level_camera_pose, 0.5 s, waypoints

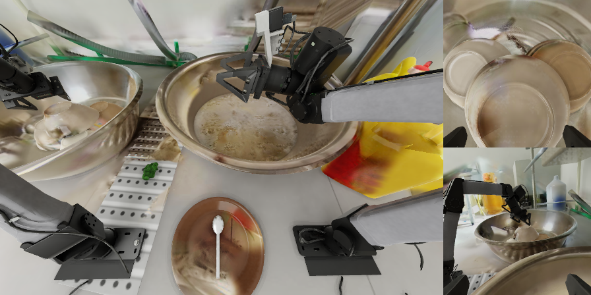R 7 147 332, -99 -13 11, 9 11 99, 91. L -590 290 411, -28 88 38, 82 1 57, 92. Camera 462, 0 80 60, 100 -1 0
R502537333401487511509511599091 L352572353472588538582501557092

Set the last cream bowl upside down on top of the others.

R502537333401487511509511599092 L354554351472588538582501557092
